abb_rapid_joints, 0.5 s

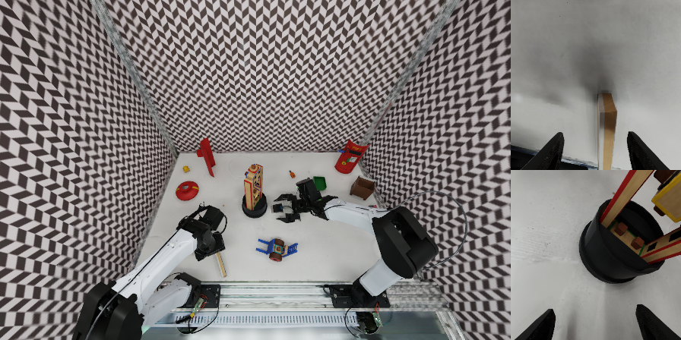R joints 28 99 53 -6 -32 -66, 315 -29 66, 20 71 -67, 92 11 38, 76. L joints -23 64 36 -60 0 -47, 147 244 47, 2 -2 -100, 41 -91 3, 59. Camera -44 66 797, 63 1 -78, 0 -100 -1
T_ROB_R: MoveAbsJ [28.3,99.5,53.5,-6.1,-32.1,-66.1], vmax, fine, tool0;
T_ROB_R: g_MoveTo 76.1;
T_ROB_L: MoveAbsJ [-23.0,64.4,36.4,-59.7,0.3,-47.3], vmax, fine, tool0;
T_ROB_L: g_MoveTo 59.5;

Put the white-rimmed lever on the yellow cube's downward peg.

T_ROB_R: g_MoveTo 76.5;
T_ROB_L: MoveAbsJ [-22.6,65.2,34.4,-59.2,0.3,-46.9], vmax, fine, tool0;
T_ROB_L: g_MoveTo 58.4;
